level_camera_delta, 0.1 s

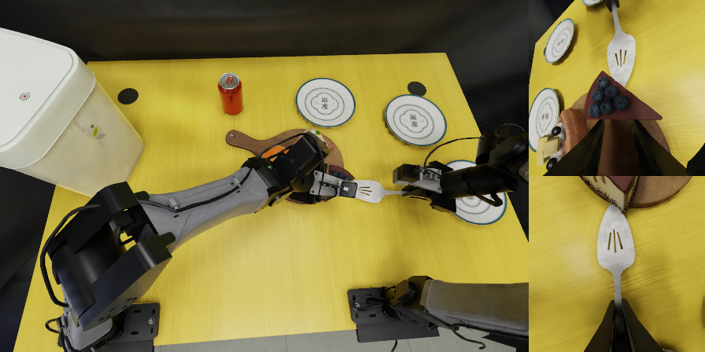R 370 560 172, -36 93 10, 20 -3 98, 11. L 163 568 202, 67 72 21, -17 41 -90, 40. Camera 612, 3 93 35, 100 -3 0

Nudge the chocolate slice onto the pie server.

R500500500500500500489 L510501497499502498499
